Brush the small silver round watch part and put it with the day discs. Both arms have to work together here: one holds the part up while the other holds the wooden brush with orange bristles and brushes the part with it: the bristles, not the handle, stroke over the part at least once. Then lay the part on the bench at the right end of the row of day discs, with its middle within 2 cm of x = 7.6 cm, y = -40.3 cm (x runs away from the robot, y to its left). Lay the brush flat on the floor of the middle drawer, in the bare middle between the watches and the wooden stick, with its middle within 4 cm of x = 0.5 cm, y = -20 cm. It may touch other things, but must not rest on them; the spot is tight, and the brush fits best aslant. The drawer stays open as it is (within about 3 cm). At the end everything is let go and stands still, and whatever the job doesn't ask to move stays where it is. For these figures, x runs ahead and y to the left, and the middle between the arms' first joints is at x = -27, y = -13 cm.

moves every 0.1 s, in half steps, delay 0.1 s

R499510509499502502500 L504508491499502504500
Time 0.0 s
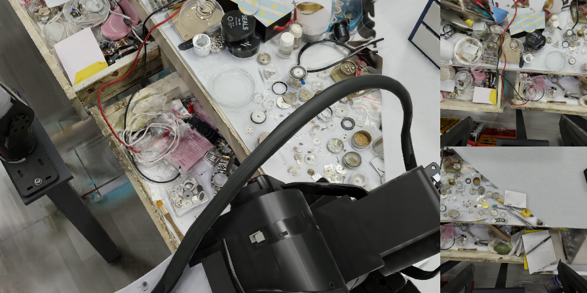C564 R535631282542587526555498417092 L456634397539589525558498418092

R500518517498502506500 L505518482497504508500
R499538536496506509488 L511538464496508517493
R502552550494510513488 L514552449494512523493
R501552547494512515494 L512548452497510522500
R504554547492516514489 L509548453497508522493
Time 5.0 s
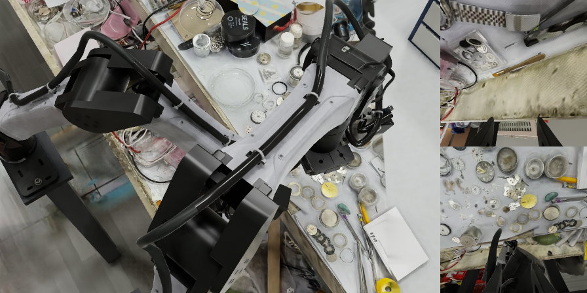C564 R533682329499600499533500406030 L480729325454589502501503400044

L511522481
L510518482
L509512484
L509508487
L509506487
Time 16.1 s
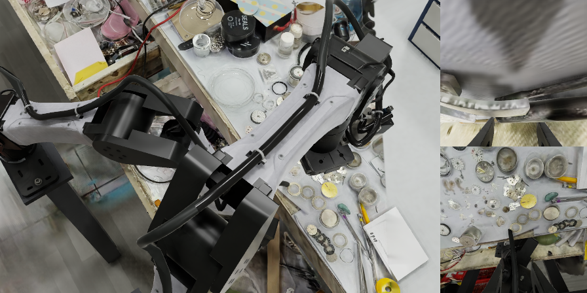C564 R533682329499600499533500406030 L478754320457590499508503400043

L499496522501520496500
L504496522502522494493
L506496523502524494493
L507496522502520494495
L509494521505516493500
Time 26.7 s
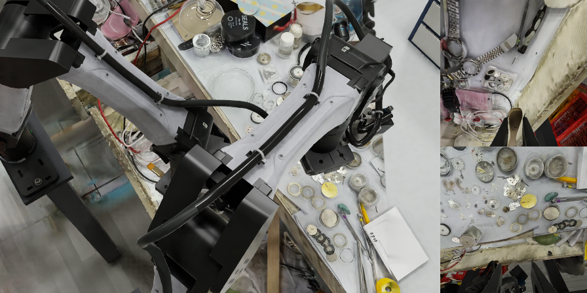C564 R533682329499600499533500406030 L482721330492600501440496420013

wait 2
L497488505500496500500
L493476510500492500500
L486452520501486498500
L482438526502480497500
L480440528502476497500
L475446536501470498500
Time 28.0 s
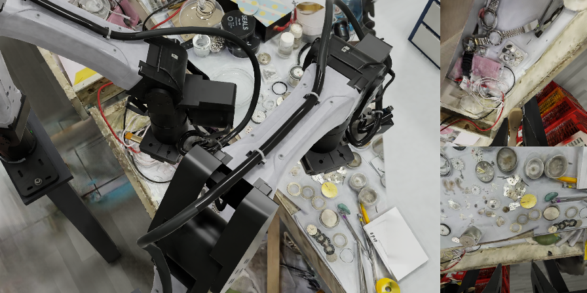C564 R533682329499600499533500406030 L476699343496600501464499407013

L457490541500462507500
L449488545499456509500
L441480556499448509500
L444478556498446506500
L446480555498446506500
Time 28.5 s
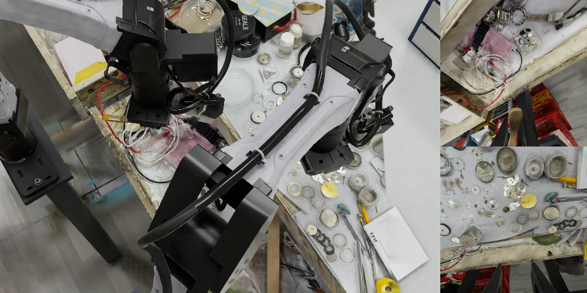C564 R533682329499600499533500406030 L469692355495600500491500400013

L448482554497446508500
L459484547497446508500
L475484543495448507500
R493502510500502500500 L495482543496446502500
R485504521500504500500 L507482542496446502500
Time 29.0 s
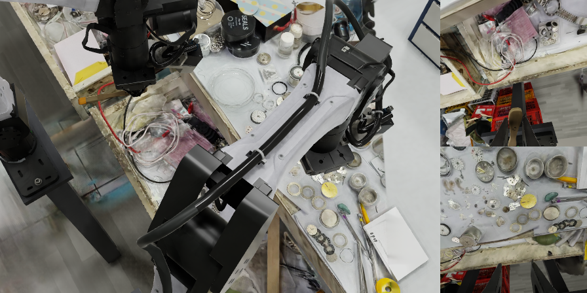C564 R533682329499600499533500406030 L460686368493600498526500404013

R467506543500510500495 L513488534495448504500
R454510563500516500495 L518498527494450505500
R459508559500518500500 L517506517491458506500
R457508561500522500500 L518508513491460506500
R458508563500526500500 L521508512491462506500
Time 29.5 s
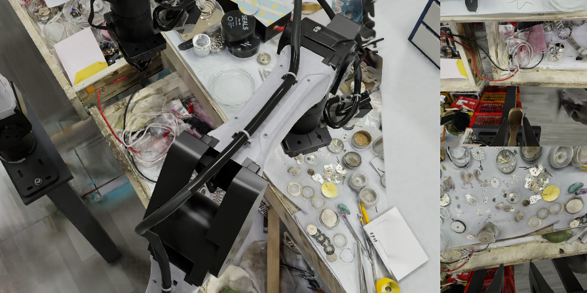C564 R526684338499600499529500404026 L462681376495600498553501415013

R452508569501526498500 L522508513491460506500
R449518569500526500500 L526508516489458505500
R451526566500526500500 L529508518488454506500
R462526554500524500500 L527510514488458506500
R471542541500520500500 L530510516489454505500
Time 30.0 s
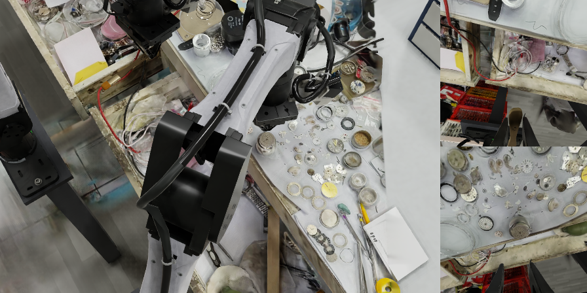C564 R516687351499600499518499402026 L467678381496600495571500430013

R481554533500514500500 L533510519489450505500
R487562525500510500500 L537508524489444505500
R485572511496506502500 L539508525488442506500
R484562501493504503500 L539510525488440506500
R485550497493504503500 L540510526488440506500
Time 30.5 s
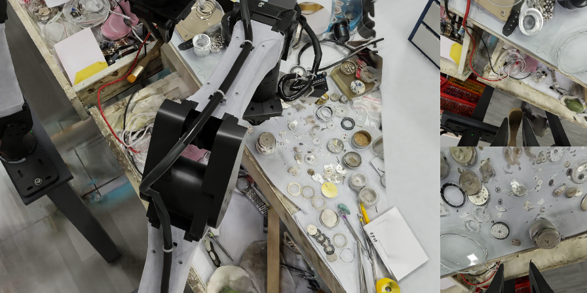C564 R513696358500600501512501401026 L473676388498600493589498454013

R488532496 L537512524488442506500
R491522496 L535514520488446506500
R492518494 L528516512488454506500
R493518495 L525518510488460506500
R492518494 L520520507488466506500
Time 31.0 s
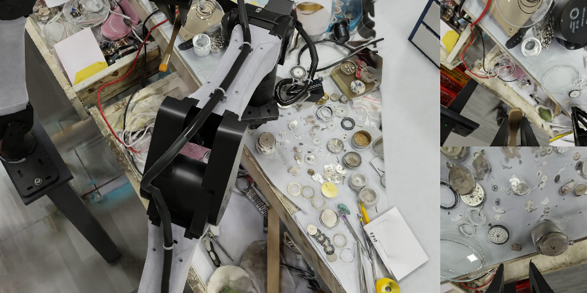C564 R513699358500600500511501401026 L479673394500600491598498483013

R493518495 L520522507489470505500
R493516495 L518522505488474506500
R497510498 L515524503488478506500
R498504499 L515524503488480506500
L513524502488480506500
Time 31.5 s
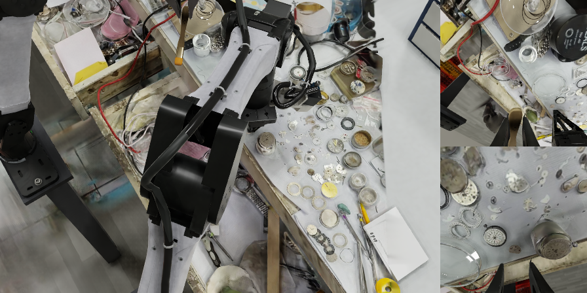C564 R512701358499600499511499401026 L482672396502599490600498497013

L513526499491484506500
L510528497491488506500
L506528495491492506500
L506528495491494506500
L506528495491494506500
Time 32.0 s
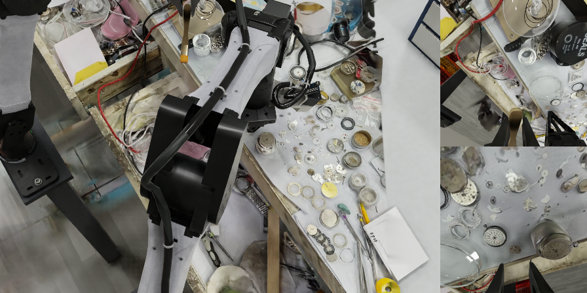C564 R512701358499600499511499401026 L482671397502599489600498503013

L506528495491494506500
L506524495492496504500
L505514496496498502500
L502506497
hold
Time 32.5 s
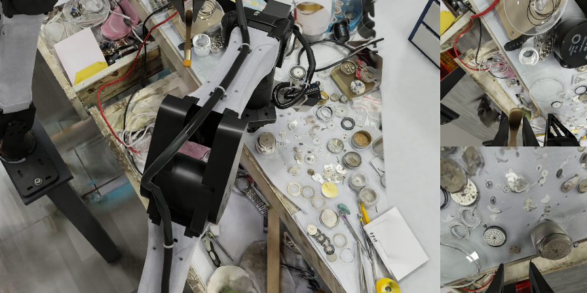C564 R512701358499600499511499401026 L483675396500599486600500506013

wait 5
R500502500
R500506500
R502516501
R500524500
R499524494
R499524492
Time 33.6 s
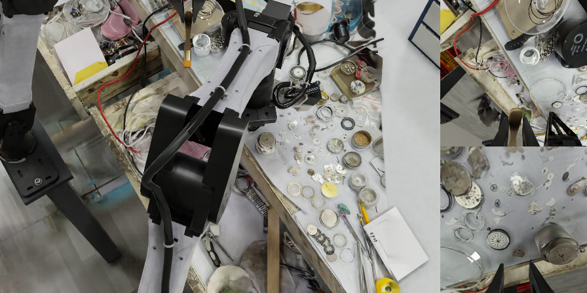C564 R512702359500600500511500401026 L483675396500599485600501506013

R499522494
R499524494
R499522494
R499522494
R499520494
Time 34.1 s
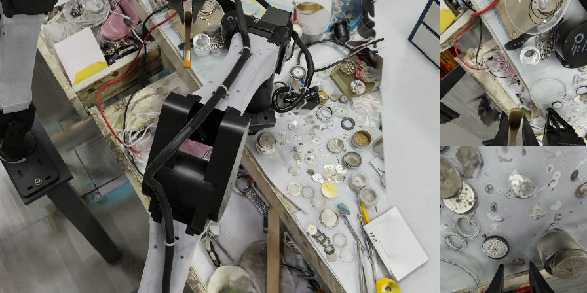C564 R512705359499600500511500401026 L483675396500599485600501506013

R499518492
R499514492
R500512493
R500510493
R499508494
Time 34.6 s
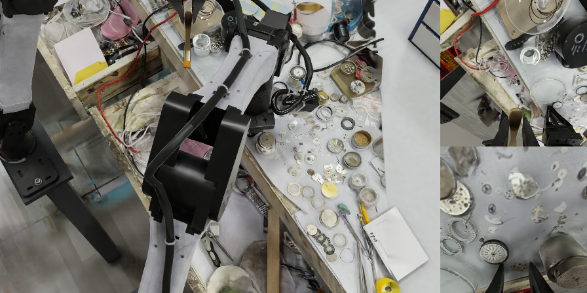C564 R512707358499600500511500401026 L483675396500599485600501506013

R500508493
R500508493
R500508493
R500508493
R500508493
R500508493
R500508493
R499508494
R500508493
R500508493
R499508494499500502495
R499508494499500502495
R499508494499500502492
R499508494499500502492
R499508494499500502492
R498508496499500502493
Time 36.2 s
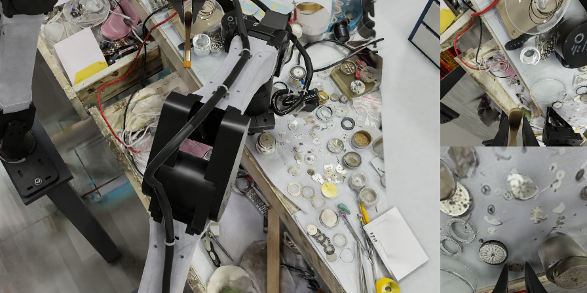C564 R512707358500600499511499401016 L483675396500599485600501506013

R498508496499500502495
R498508496499500502495
R499508494499500502506
R499508494
R498508496
R498508496
R498508496
R499508494
R499508494
R498508496
R498508496
R499508494
R498508496
R498508496
R498508496
R498500496
R498492496
R498470496
R500448497
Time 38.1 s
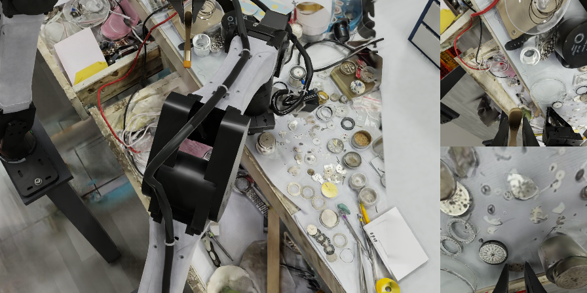C564 R512707358500600499511499401016 L483675396500599485600501506013

R500426500514500500500
R506410512534502500500
R503410502548502502500
R500410497555502502500
R501424488554502504500
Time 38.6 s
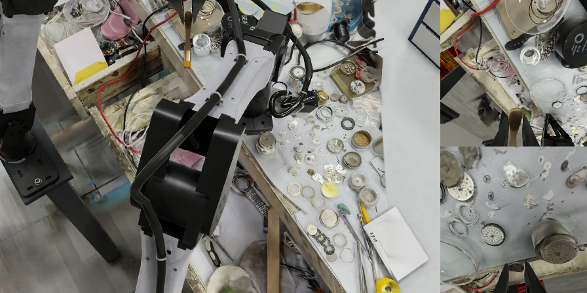C564 R511701357499599510510510401016 L483675396500599485600501506013

R497438483551502507500
R493448483551500507500
R492446484551500507500
R492444484551500507500 L505500496
R492442487553500508500 L509502494
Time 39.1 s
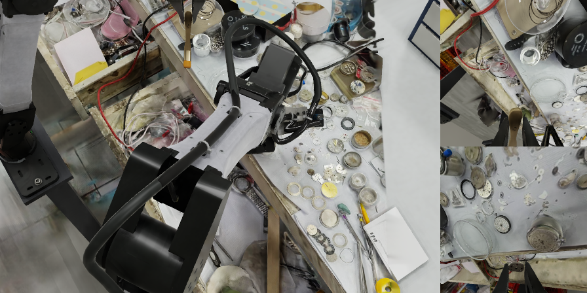C564 R511696354500590543507543410016 L483675396500599485600501506013

R490444486553500508500 L520504485
R489446485553500508500 L534506475
R489448485552500510500 L547510465
R489448485550500508500 L558512463
R489448485550500508500 L561512462
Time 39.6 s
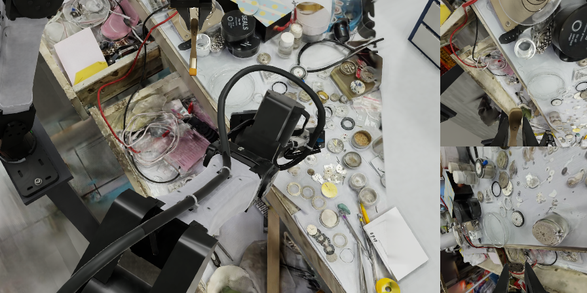C564 R511691351501570571506571430016 L486676392499599485600502504013

R487450484552498510500 L564510462
R488452482551498511500 L562510460
R488456479548498512500 L564510462
R487458481545498512500 L558510463
R487462484538498512500 L551508465
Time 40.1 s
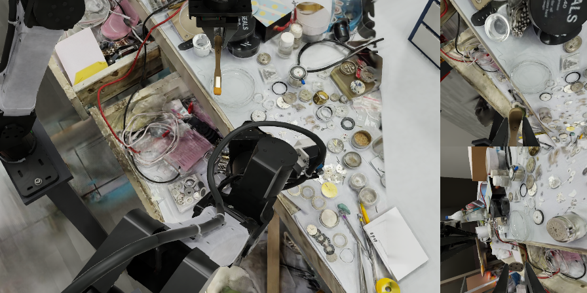C564 R510685349502540592505591460016 L497679384499599486600502504013

R489478485530496513500 L542506471
R492492490515496513500 L531502480
R496494492512496511500 L528504485
R497484493515498506500 L526504484
R500484493517498504500 L525504481
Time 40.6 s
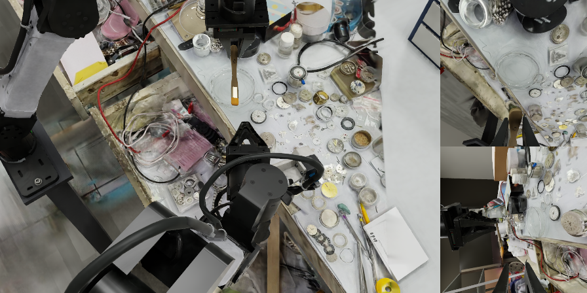C564 R509682347501523597501597477016 L503680380500599487600500505013

R500490490515498506500 L524504480
R500490493514498505500 L521504481
R500490493513498506500 L520504482
R502490494513498506500 L520504482
R503490495508498506500 L515504486
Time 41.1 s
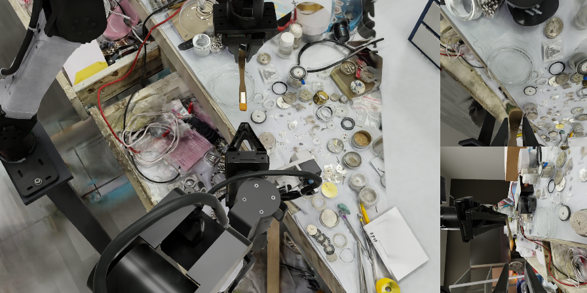C564 R509680346501512599501599488016 L507680378501599487600500505013

R502494497 L512504489
R501490498 L509502491
R504488498 L509502491
R504488498 L509502491
R503488500 L509502491
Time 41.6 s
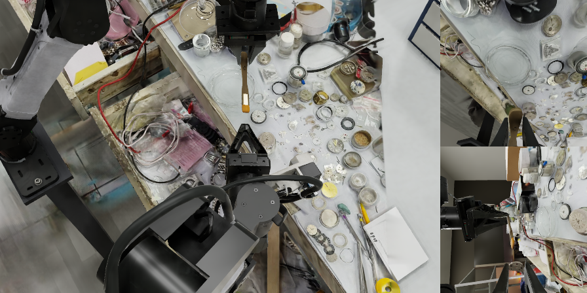C564 R509681345501511599498599489016 L508681377501599487600500506013

R500490500 L506502492
R502490501 L503502495
R502490501
R503490502
R503490502
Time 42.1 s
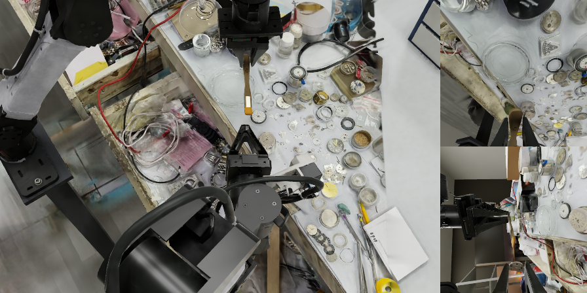C564 R509681345500511599497599489016 L508681376500599486600500506013

R503490502
R503492502
R500494503
R500496503
R502496501
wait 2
L500498497
L497498493
L497496483
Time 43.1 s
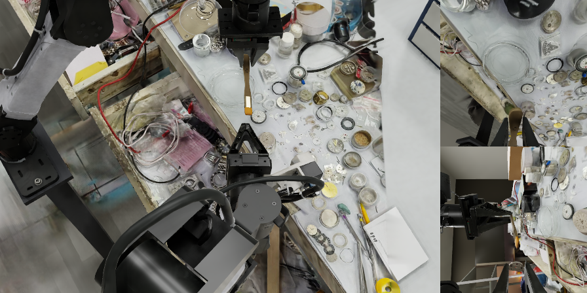C564 R509679345500510600498599490016 L508681376500599486600501506013

L496494478
L493494478
L489492480
L490488483
L491482481
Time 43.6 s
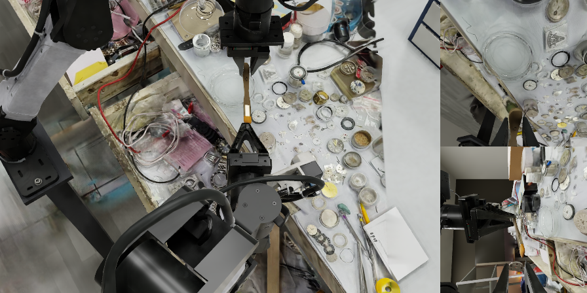C564 R509679345500510600498600490016 L508682372497599485600503505013

L493478485
L494476488500498493500
L495472489500498493500
L494472491501498491500
L494472491503500492500
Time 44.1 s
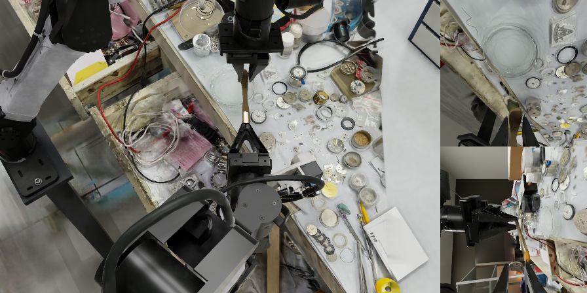C564 R509679345500510600498600490016 L508683370496599485600505506013

L495472494503500492500
L495472497502500494500
L496474499502498494500
L497472500501498491500
L494476501502498494500
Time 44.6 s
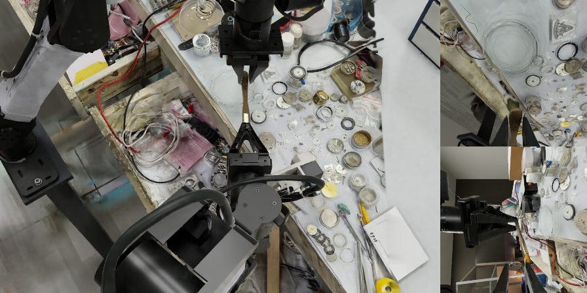C564 R509679345500509600498600491016 L508683369497599485600504506013

R500506500 L496480499
R500508500 L498490499
R498508499
R498508499
R498508499
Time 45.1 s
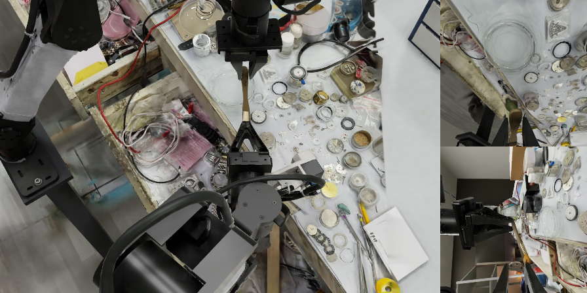C564 R509678345500509600499600491016 L507680369500599486600501506013

R498508499
R498508499
R498508499
R498508499 L500500503
R498506499 L499500504
R498504499 L499502512
L500502517498500499500
L500502517
L501504520484502498500
L501508523472502498500
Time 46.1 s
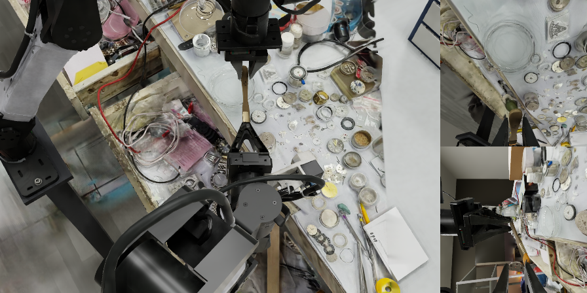C564 R509679345500509600498600491016 L507680369500599485600501506013

L506510519475502497500
L511524512480504498500
L508534506483506503500
L508534506487504505500
L506532512492502504500
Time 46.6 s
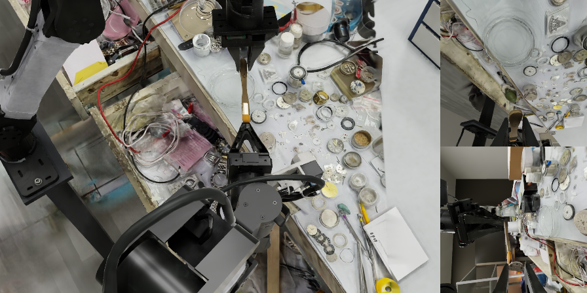C564 R509679345500510600498600490016 L507677371503596473600499507013

L506532512495502504500
L506532512497502505500
L505532513497502505500
L504528512
L501516508
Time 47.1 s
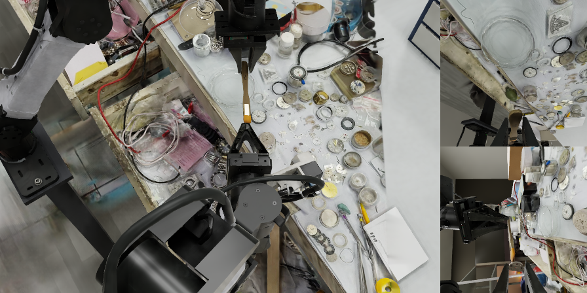C564 R509680345500510599498599490016 L507680372502596470600500506013

L502504504
hold
hold
hold
hold
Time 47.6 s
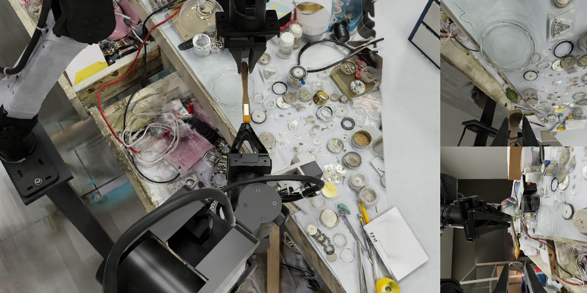C564 R509680345500510599498599490016 L508681372501595470600501506013

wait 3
L501500498
L500502497496500499500
L499506494490500500500
L499510492486500500500
L498510489486500500500
L498506486488500499500
L496506485492502501500
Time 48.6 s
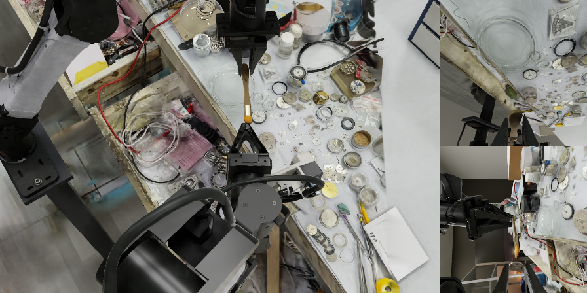C564 R509680345500510599498599490016 L508682372502594465600500506013

L490506486493502503500
L491506489
L491508489
L491506491
L491506491
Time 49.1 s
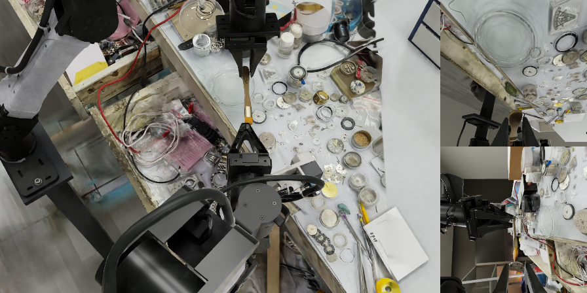C564 R509679345500510600498599490016 L508682371503593463600500506013

L491506491
L495502494
L496498495
L500494497
L500494497
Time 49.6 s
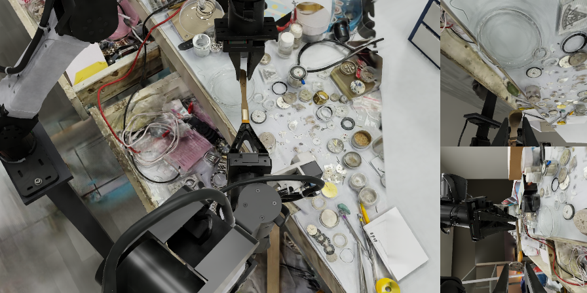C564 R509679345500510600498600490016 L507683370500592461600502506013

L501492498
L500492500
L500492500
L500492500
L500492500
L500492500
L500490500
L498488499
L497488498
L495492497
L490498498
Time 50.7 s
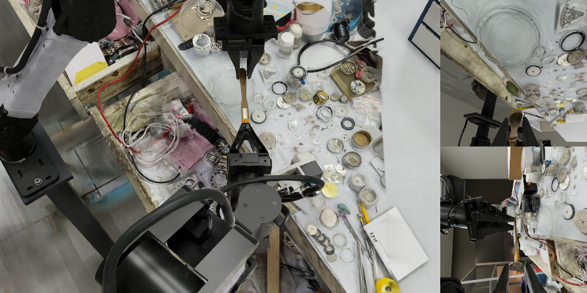C564 R509679345500510600498600490016 L507682370502592462600501506013

L487502498
L487502498
L490502498
L492502497
L497502498
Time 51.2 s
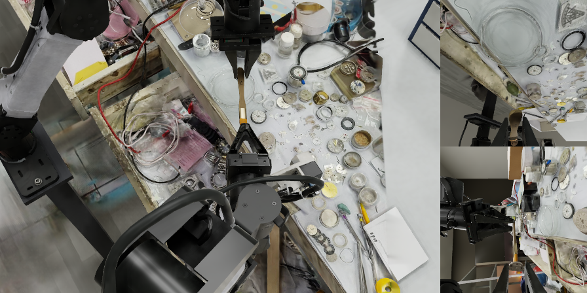C564 R508679345500510600498599490016 L506681370503593462600500506013

L502502497
L507502497
L511502498
L517504500
L517510500
L517520497
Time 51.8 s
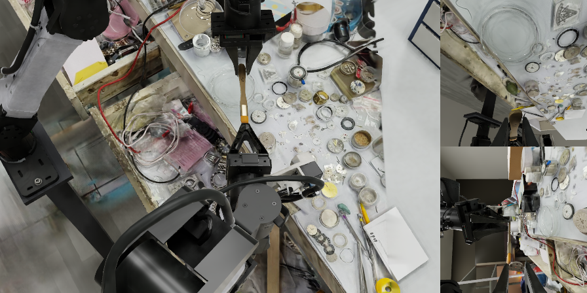C564 R509679345500510600498599490016 L507679370504593463600498506013

L510528497497500508500
L502530497499500509500
L498528496499500509500
L492528497497500508500
L488528496497500508500
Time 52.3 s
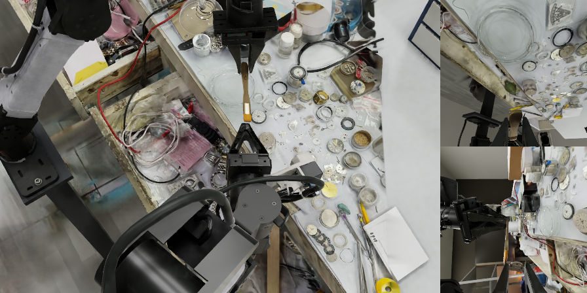C564 R509679345500510600498599490016 L507679370504593463600498506013

L485522497497500508500
L490512498
L493504500
L496502499
L496502499
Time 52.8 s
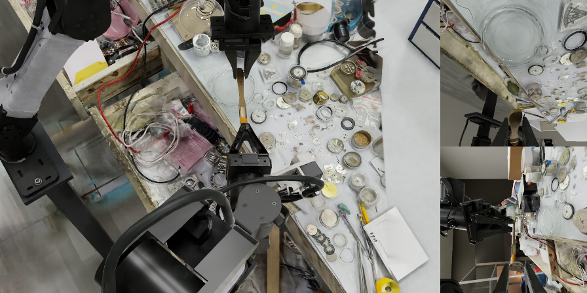C564 R509679345500510600498599490016 L506682370502592462600501506013

L497502498
L497502498
hold
L496502499
L496502499
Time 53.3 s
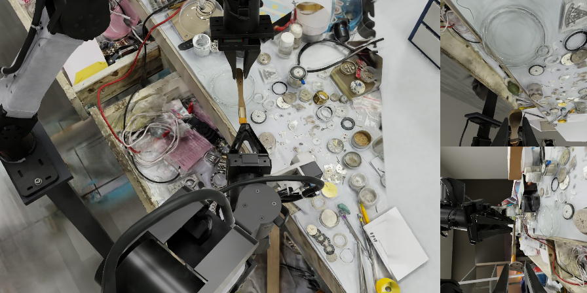C564 R509679345500510600498599490016 L505682370501592462600501506013

L496504499
L496504499
L497504500
hold
L503502500
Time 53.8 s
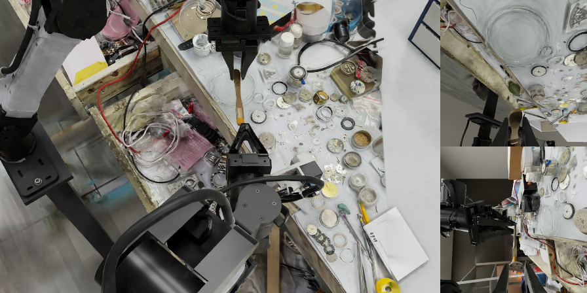C564 R509679345500510600498599490016 L504682370501592462600501506013

L507502500
L510502500
L514502500
L519502501
L522504501
L523510499
L524520497
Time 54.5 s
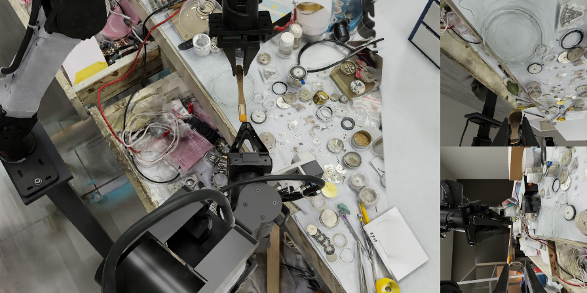C564 R509679345500509600498600491016 L506679370504593463600499506013

L522526496
L521528495498500506500
L519524494
L516524494
L513524495498498506500
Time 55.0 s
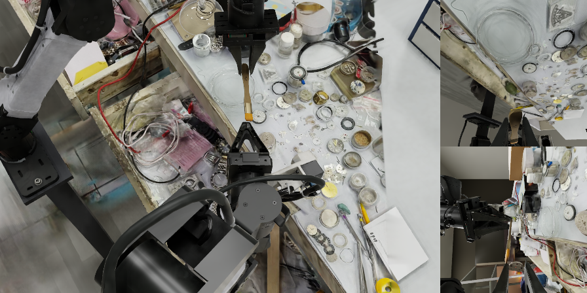C564 R509679345500509600498600491016 L508679371504593463600498505013

L512526494498498506500
L511526495498498506500
L511526495498498506500
L508522496498498506500
L507510497
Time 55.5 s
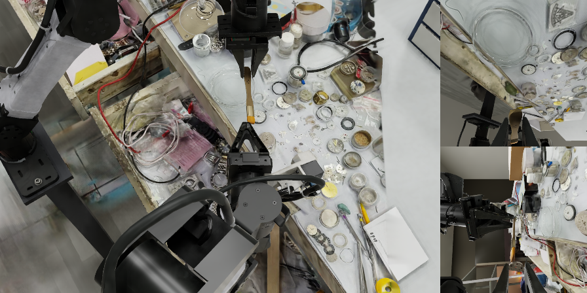C564 R509679345500509600498600491016 L509682370502593462600500505013

L504502498
hold
hold
hold
hold
